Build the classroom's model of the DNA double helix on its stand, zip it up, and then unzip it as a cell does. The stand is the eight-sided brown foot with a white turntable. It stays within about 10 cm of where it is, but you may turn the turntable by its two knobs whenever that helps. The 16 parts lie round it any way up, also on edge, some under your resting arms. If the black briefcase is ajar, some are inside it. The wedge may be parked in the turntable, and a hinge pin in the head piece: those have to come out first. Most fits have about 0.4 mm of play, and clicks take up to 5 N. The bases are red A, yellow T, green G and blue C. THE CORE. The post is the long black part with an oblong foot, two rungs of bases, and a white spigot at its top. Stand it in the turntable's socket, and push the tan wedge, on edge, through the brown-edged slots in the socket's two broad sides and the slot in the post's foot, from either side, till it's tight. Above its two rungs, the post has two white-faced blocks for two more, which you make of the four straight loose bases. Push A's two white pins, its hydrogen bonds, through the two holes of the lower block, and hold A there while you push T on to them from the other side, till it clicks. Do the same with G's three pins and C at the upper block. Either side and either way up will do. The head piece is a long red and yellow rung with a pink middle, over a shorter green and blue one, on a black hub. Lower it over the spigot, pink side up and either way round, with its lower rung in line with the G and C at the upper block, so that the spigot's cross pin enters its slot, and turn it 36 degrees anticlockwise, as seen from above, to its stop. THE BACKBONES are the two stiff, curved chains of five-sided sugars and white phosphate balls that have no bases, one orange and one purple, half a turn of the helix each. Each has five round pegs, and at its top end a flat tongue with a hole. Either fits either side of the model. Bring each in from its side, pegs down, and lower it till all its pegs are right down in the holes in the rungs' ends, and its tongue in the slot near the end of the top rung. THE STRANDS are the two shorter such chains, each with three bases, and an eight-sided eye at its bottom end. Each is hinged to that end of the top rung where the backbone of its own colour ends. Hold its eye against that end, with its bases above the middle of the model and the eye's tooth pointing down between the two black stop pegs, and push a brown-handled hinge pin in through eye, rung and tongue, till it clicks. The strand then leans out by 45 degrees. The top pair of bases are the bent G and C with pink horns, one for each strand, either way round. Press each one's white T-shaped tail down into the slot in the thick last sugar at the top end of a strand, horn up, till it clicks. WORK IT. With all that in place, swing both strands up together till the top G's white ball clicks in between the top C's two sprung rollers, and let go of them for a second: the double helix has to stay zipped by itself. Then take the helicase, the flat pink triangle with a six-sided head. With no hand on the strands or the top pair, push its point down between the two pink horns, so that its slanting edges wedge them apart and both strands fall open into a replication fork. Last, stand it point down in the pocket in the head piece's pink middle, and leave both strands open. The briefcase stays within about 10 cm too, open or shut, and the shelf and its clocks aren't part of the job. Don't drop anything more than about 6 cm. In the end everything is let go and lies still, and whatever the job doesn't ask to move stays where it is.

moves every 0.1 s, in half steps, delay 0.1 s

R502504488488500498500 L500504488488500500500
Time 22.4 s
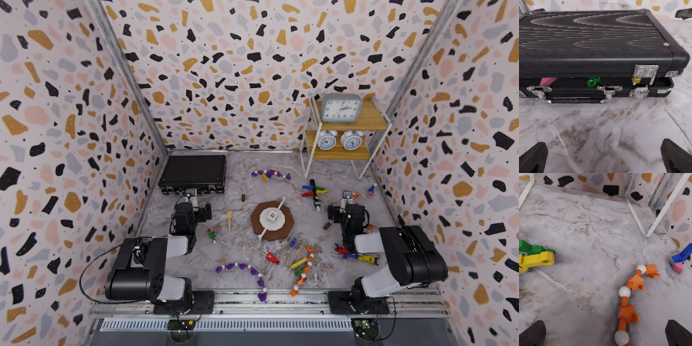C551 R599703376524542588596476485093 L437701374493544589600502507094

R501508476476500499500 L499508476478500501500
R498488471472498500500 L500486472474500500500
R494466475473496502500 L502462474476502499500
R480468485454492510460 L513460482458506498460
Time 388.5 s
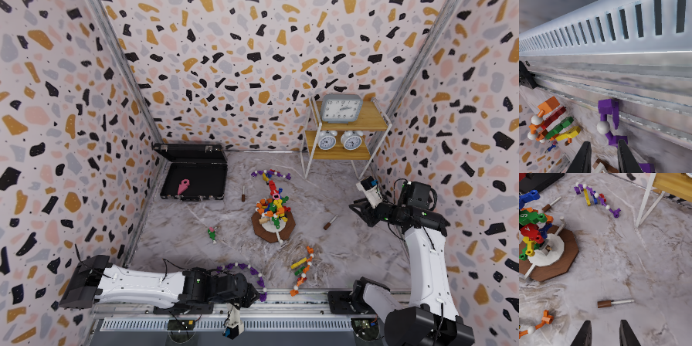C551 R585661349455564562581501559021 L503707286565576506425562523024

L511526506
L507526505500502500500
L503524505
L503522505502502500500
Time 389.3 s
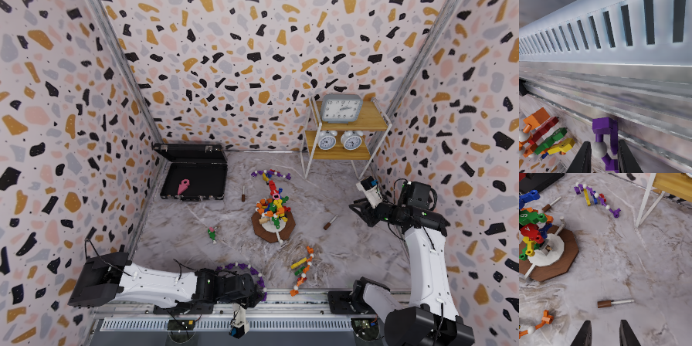C551 R585661349455564562581501559021 L506713286563577505424561522024

L493512503
L493512503
L493512503
L492512503
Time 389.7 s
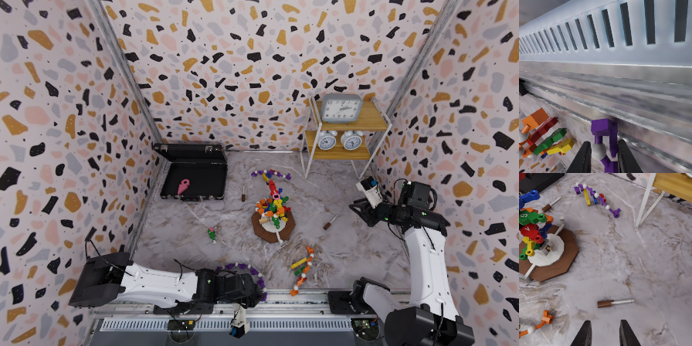C551 R585661349455564562581501559021 L506713286564577506424561522024

L494510501
L496506499
L500500500
hold
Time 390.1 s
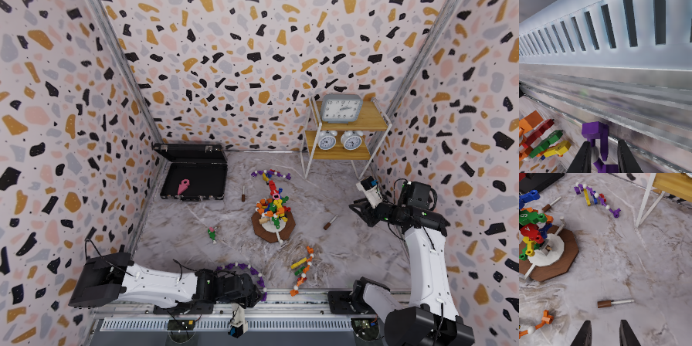C551 R585661349455564562581501559021 L505715287563577506424561523024

hold
L500500500500500502477
L500500500500500502477
L500500500500500502493
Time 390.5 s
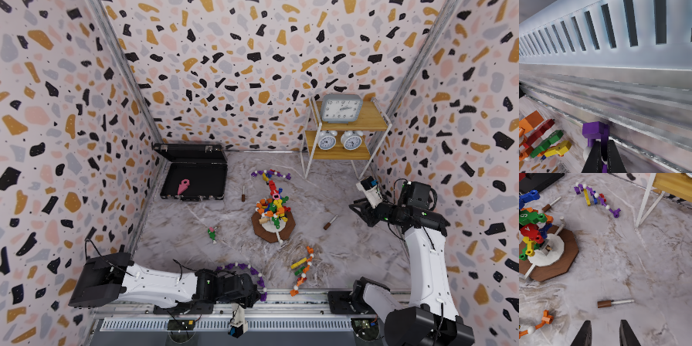C551 R585661349455564562581501559021 L505715287563577506424561524006

L500500500500500502495
L500500500500500502495
L500500500500500502495
L490492501499500508495
L480486499500500512495
L486466500501500508495
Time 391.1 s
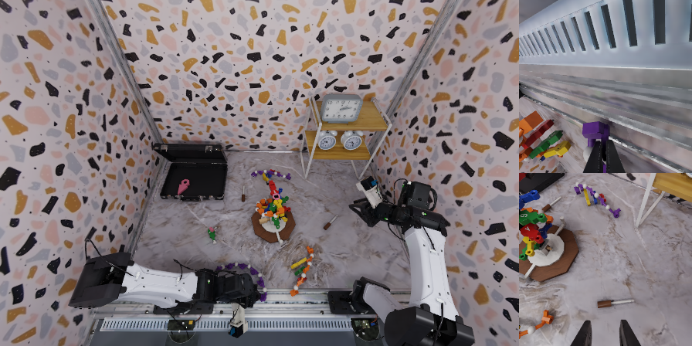C551 R585661349455564562581501559021 L504714287562578505423559523006

L498450500502500500495
L508442501501500496495
L510440501501500494495
L506460501
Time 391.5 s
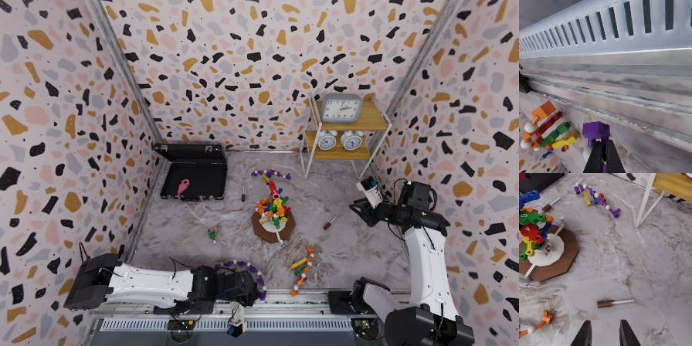C551 R585661349455564562581501559021 L505707287561579505423559523006

L502476500
L498490500
L500492500
L504488501
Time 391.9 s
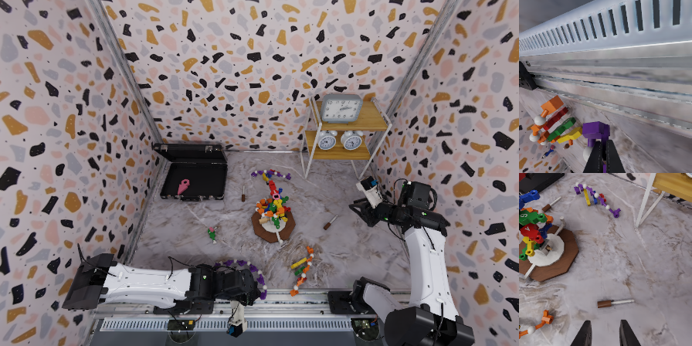C551 R585661349455564562581501559021 L504705287561579505422558523006

L506486501
L506488501
L506490501
L504494501
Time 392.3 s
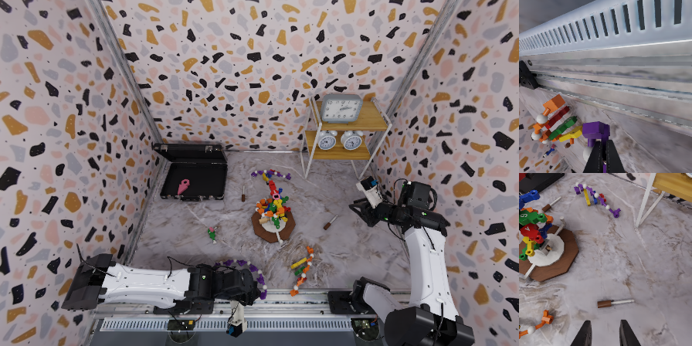C551 R585661349455564562581501559021 L505704287562578505423559523006

L504496501
hold
hold
hold
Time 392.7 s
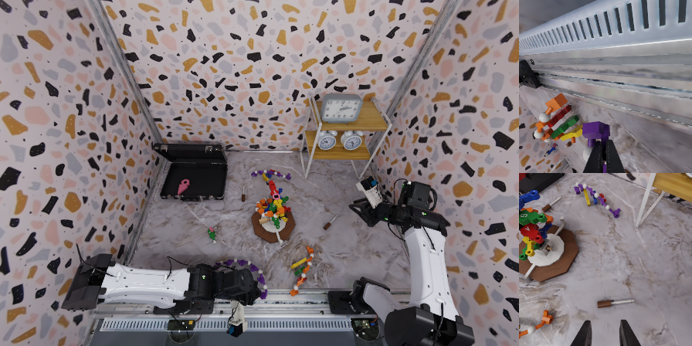C551 R585661349455564562581501559021 L505704287562578505423560523006

hold
L529468506484484482495
L557436510467470463495
L572410520457460451495
L575398527453460449495
L568394532453462449495
